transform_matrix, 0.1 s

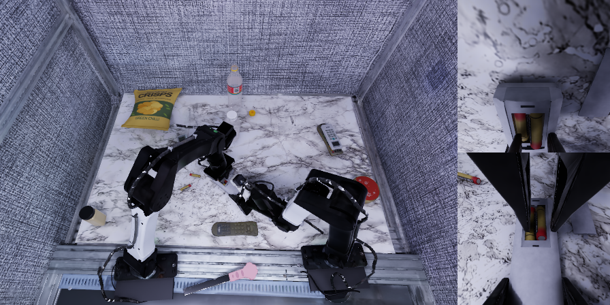R 243 -3 15, 59 63 -50, 73 -68 0, 44. L 290 38 36, -17 -18 -97, 72 -70 1, 20. Camera -100 20 882, 51 0 -86, -5 -100 -3
right matrix: 0.343 0.730 0.591 0.243 0.366 -0.683 0.632 -0.003 0.865 -0.001 -0.501 0.015; gripper: 0.044
left matrix: 0.675 0.718 -0.167 0.290 0.695 -0.696 -0.183 0.038 -0.247 0.008 -0.969 0.036; gripper: 0.020

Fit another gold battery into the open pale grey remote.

right matrix: 0.342 0.730 0.592 0.244 0.366 -0.683 0.632 -0.003 0.865 0.000 -0.501 0.016; gripper: 0.020
left matrix: 0.678 0.715 -0.171 0.290 0.692 -0.699 -0.180 0.038 -0.248 0.004 -0.969 0.038; gripper: 0.024
